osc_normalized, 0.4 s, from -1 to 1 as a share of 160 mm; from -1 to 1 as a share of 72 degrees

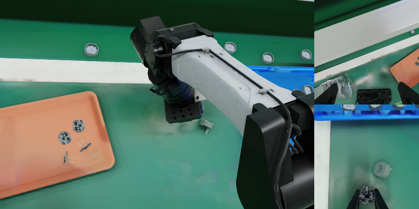R 315 -178 33, 14 -52 -84, -95 -31 4, 24. L 189 353 302, 47 -1 -88, 0 -100 1, 94. Camera 0 1 705, 40 -15 -90, 25 -93 26

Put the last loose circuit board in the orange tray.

[-0.341, 0.538, 0.057, 0.011, 0.018, 0.181, 0.64, 0.000, 0.000, 0.000, 0.000, 0.000, 0.000, -1.00]
